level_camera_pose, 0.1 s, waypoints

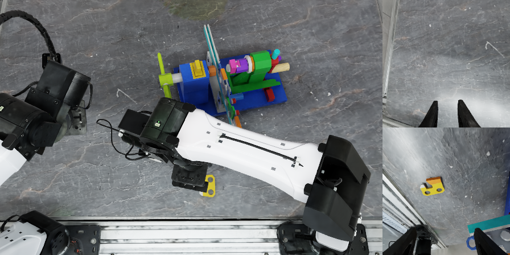R 34 694 150, 28 96 2, 21 -8 97, 73. L -259 639 244, -25 87 43, 97 21 14, 26. Camera 815, 1 95 32, 100 -1 0
R508674287528596502521492597073 L435660311475587543597521514026

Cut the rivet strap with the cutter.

R506684283535594500510497599073 L435660311474587543597521516026
